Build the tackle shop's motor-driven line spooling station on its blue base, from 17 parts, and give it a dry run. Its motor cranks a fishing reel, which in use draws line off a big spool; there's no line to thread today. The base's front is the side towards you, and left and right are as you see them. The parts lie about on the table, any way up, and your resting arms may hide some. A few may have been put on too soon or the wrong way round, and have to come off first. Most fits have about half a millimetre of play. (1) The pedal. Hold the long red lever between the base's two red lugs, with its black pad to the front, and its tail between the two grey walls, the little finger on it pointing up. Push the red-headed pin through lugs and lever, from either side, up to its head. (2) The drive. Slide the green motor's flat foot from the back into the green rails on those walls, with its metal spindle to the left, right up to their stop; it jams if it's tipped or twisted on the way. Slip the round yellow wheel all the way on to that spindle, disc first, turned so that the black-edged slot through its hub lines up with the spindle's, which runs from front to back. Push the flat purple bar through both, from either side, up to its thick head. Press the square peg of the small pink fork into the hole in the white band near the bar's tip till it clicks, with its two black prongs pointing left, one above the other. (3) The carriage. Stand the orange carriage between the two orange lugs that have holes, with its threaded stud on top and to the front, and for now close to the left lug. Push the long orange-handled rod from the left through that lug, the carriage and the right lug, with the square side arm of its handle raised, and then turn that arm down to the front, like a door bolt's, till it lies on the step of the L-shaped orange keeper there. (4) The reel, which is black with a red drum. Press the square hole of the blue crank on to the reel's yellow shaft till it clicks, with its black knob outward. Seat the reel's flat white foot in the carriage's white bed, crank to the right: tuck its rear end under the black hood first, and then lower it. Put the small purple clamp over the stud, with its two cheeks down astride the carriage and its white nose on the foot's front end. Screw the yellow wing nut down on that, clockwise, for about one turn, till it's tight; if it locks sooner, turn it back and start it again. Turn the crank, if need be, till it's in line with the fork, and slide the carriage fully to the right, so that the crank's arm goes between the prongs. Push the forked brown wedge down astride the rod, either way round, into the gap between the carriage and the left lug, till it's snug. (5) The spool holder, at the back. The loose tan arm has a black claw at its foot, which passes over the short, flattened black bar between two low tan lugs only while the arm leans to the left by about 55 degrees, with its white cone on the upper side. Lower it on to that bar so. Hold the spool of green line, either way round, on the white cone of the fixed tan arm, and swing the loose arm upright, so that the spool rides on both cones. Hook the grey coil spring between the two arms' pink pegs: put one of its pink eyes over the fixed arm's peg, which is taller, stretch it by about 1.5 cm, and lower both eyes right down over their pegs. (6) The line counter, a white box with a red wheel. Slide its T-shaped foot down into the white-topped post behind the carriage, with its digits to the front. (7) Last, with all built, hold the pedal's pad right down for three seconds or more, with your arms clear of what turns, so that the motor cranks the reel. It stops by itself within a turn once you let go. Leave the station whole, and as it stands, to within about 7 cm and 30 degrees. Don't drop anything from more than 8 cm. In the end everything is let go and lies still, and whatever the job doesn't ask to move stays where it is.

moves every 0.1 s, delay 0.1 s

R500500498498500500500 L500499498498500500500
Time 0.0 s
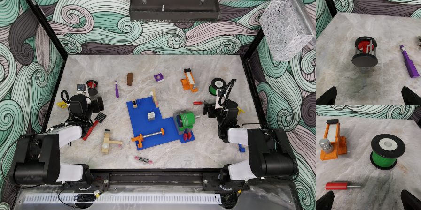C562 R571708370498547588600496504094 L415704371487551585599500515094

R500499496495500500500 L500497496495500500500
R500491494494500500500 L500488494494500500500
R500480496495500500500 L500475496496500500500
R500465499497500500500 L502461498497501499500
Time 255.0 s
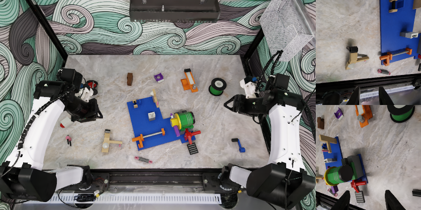C562 R573673344459581542589545500049 L438676331530595512594469514028

L466517506517498503500
L475511506514500503500
L475511506515501505500
L473514506515501507500
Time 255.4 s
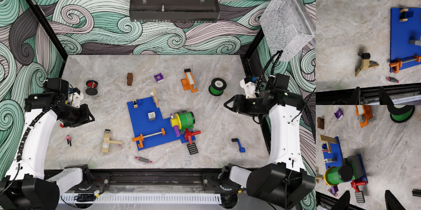C562 R573673344459581542589545500049 L429681330526594523594470515028

L465519501516498508500
L475512503514499507500
L475512504514500509500
L472514503514500511500
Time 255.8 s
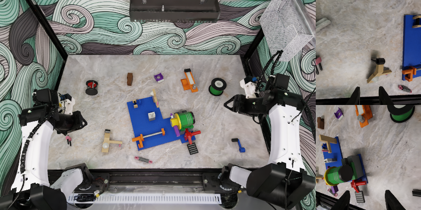C562 R573673344459581542589545500049 L420687328520593531595474518028

L465520498514497512500
L474513501512499510500
L475513501511500511500
L473516499511499513500
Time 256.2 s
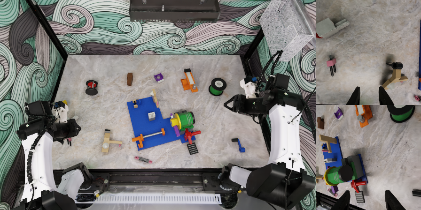C562 R573673344459581542589545500049 L411693324510592539596480522028

L467522493511497514500
L475515496509499512500
L477513498509499512500
L478512499508500513500
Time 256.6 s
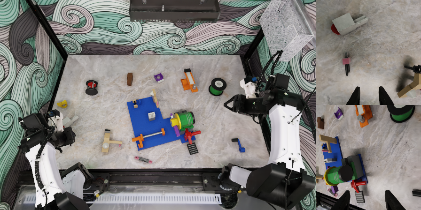C562 R573673344459581542589545500049 L403700319499590544596489526028

L478516495507498512500
L481512497506499511500
L484509499506499509500
L487507500505499508500
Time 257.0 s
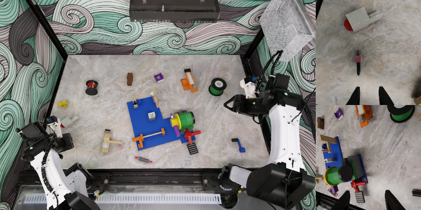C562 R573673344459581542589545500049 L399705315491589545595495531028

L490506500505499506500
L492505501505499506500
L492504502505499505500
L492504502504499505500
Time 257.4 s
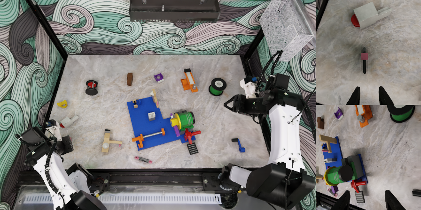C562 R573673344459581542589545500049 L397708313487588545594497533028

L492504502504499505500
L492504502504499505500
L493502503504500505500
L494500505504500504500
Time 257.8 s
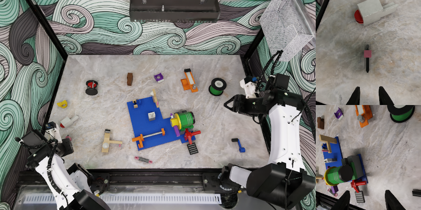C562 R573673344459581542589545500049 L396710311485588544593498536028

L494499507504501504500
L495499507504501504500
L495499507504501504500
L495499506504501504500
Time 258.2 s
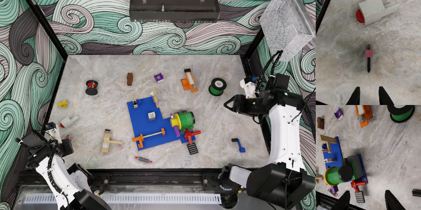C562 R573673344459581542589545500049 L396710311484588545593499536028

L496499506504501503500
L497498505503501502500
L499498504
L500499502
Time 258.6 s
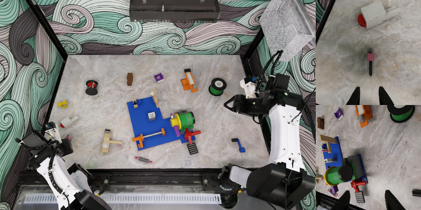C562 R573673344459581542589545500049 L394710313482586547593501535028

hold
hold
L502500500
L502500500
hold
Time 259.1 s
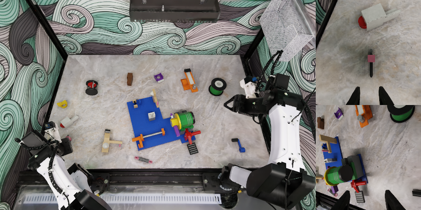C562 R573673344459581542589545500049 L394710313481586547594501535028

hold
hold
L500502503501499500500
L498503506
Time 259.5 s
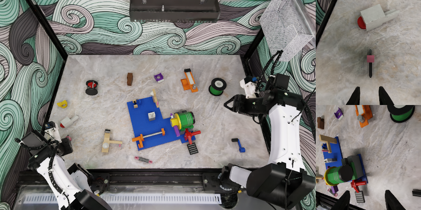C562 R573673344459581542589545500049 L394710313482586548594501535028

L497504508
L496504509501498501500
L494508512502498502500
L492511513502498503500
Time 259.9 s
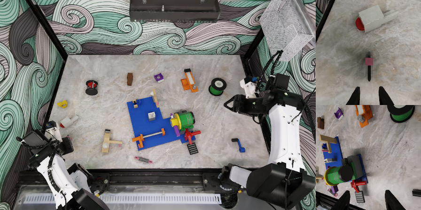C562 R573673344459581542589545500049 L395711315483585549594499534028

L490508510501497503500
L489507509501497503500
L490506509501497504500
L492507507501497503500
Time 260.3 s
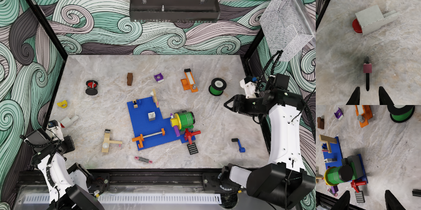C562 R573673344459581542589545500049 L394715318483585550594499534028

L494507505500497502500
L493506504500497502500
L493506504499497502500
L495506503499498502500
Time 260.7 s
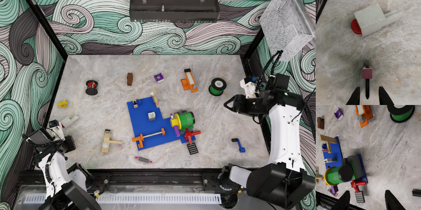C562 R573673344459581542589545500049 L394717319483585550594499534028

L495506503499498502500
L496505501499498502500
L496505501498498501500
L496503500498498501500
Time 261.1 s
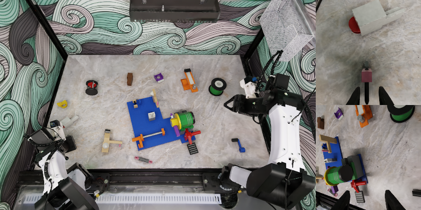C562 R573673344459581542589545500049 L394719319484585550594498534028

L496502500498498502500
L496500501499498502500
L496500501499498502500
L496500500499497502500
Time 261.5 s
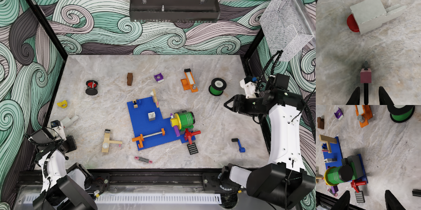C562 R573673344459581542589545500049 L394720319484586549594498533028

L496500500499497502500
L496500500
L497501499
L498500500
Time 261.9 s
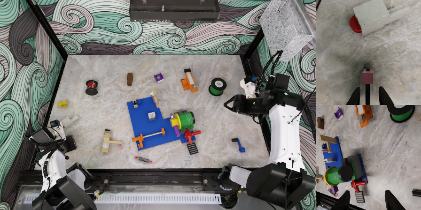C562 R573673344459581542589545500049 L393720319482586548594500535028

hold
hold
L500500500500501500471
L499500500500501500471
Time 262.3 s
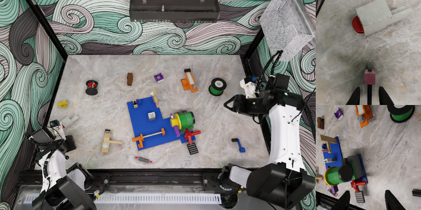C562 R573673344459581542589545500049 L393720319481586548593500536019

L500500500500501500490
hold
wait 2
L504496496498501498496
L507491493497500497496
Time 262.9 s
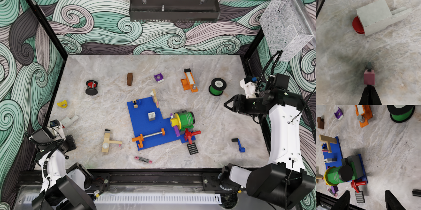C562 R573673344459581542589545500049 L392720319481586548593501536005

L508479500498503498496
L507467509500506499496
L511464523502513501496
L518468530502518501496
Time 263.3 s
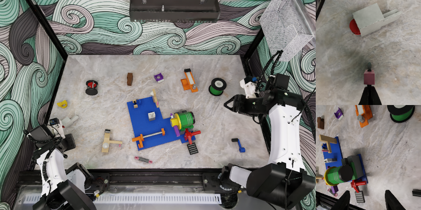C562 R573673344459581542589545500049 L394712322483586549595501531005

L519481523501516500496
L523486522499516499496
L525485524500517500496
L521483523501515500496
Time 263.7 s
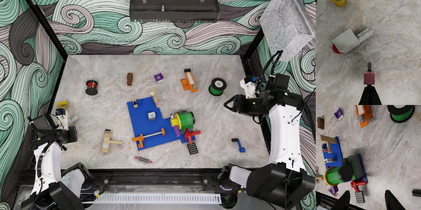C562 R573673344459581542589545500049 L400709328493587549599501514005

L522482524502515501496
L525484524502516501496
L525486521502515500496
L527485521502516500496
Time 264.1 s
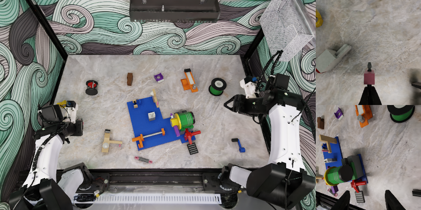C562 R573673344459581542589545500049 L410706337503587550600501492005

L529484522502516500496
L528484521502515500496
L532484520502516500496
L535485519502516500496
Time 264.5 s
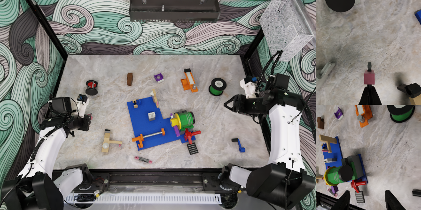C562 R573673344459581542589545500049 L419703342511587549597502476005

L533486517502515500496
L536487515502516500496
L537487514502516500496
L536487514502515499496
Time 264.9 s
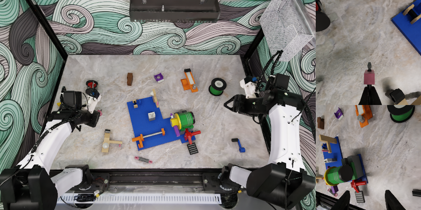C562 R573673344459581542589545500049 L431701346519587546591502459005

L539487513502516499496
L541487511502516499496
L541487510502516499496
L544487507502516499496
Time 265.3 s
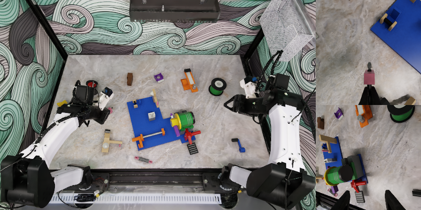C562 R573673344459581542589545500049 L442700349526587543583502445005

L544488505502516499496
L544489503502516499496
L544489501502516499496
L545489499502516498496
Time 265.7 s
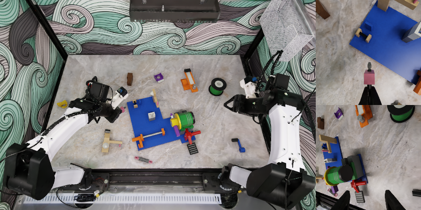C562 R573673344459581542589545500049 L458698350533587537571503429005

L547489498502516498496
L533490499502511498496
L532491497502511498496
L536491495502512498496
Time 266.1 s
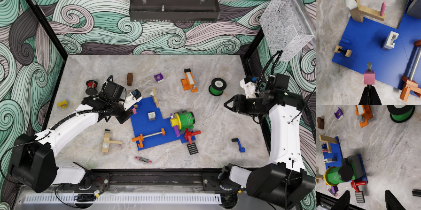C562 R573673344459581542589545500049 L469697348538587532560503420005

L544490494502514498496
L536491496502511498496
L534491494502511498496
L536491492501512498496
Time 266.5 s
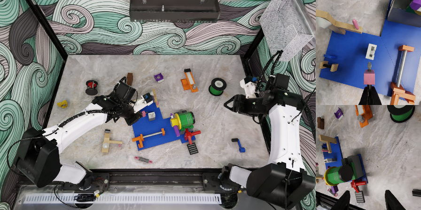C562 R573673344459581542589545500049 L480697344542587527549503413005

L539491491502512498496
L540492488501513498496
L534493488501511498496
L526493492501508498496
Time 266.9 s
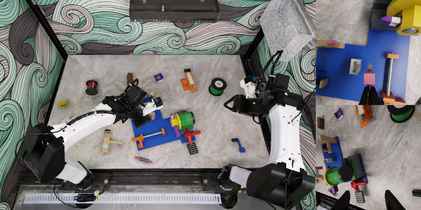C562 R573673344459581542589545500049 L492697340545587521536504407005

L522493493501506497496
L520492495501505497496
L519492497501505497496
L519492500501504497496
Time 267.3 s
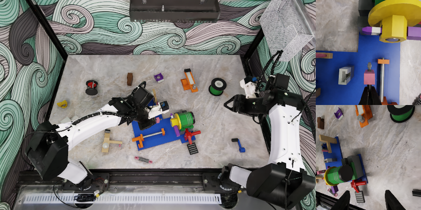C562 R573673344459581542589545500049 L496697337546587519531504405005

L518492502501502497496
L517493503501502497496
L516493504501501497496
L516494505501500497496
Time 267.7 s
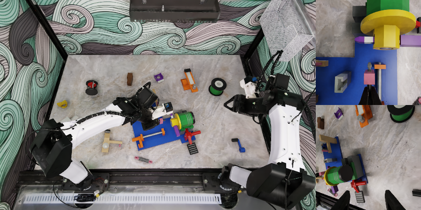C562 R573673344459581542589545500049 L500698337546587517528504404005

L516494505501500497496
L514493505501500497496
L511492505501499497496
L508491505501499497496
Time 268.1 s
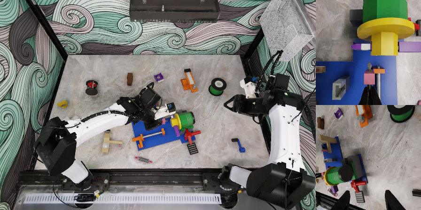C562 R573673344459581542589545500049 L502698337547587516527504404005

L507492505501499497496
L507492504501499497496
L507492504501499497496
L506493504
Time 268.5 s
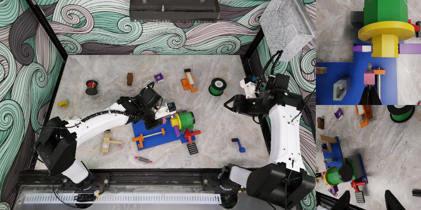C562 R573673344459581542589545500049 L503698338547587517527504404005

L504496502
L502499500
hold
hold
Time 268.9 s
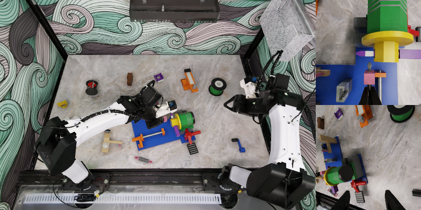C562 R573673344459581542589545500049 L504696339549586518528504404005

hold
L501500501501500500496
L501499502503500501496
L502499502504500501496
L501499503505500501496
L500499505506499502496
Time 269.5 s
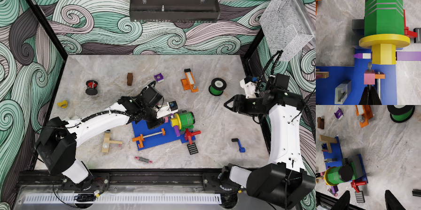C562 R573673344459581542589545500049 L505696338549585518527505404005

L499500505506499502496
L498501504505499503496
L498502503505499503496
L497502502504499503496
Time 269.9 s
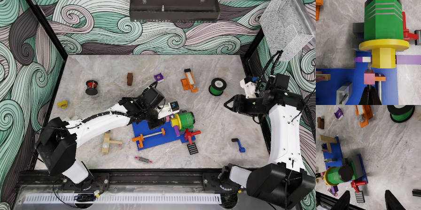C562 R573673344459581542589545500049 L506695338549585521527508404005

L496502503503499502496
L496502503503499502496
L496502502503499502496
L496502502503499502496
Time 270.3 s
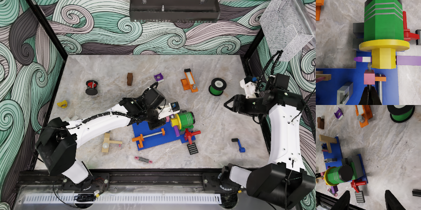C562 R573673344459581542589545500049 L506695338549585522527509404005

L496502502
L496502502
L497501501
L497500500
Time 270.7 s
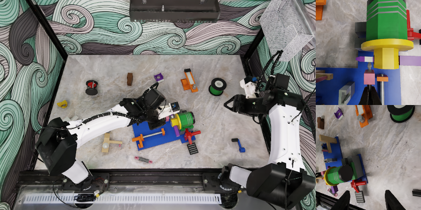C562 R573673344459581542589545500049 L506696339547585524528511405005

L498499499
L498499499
L499499499
L499498499
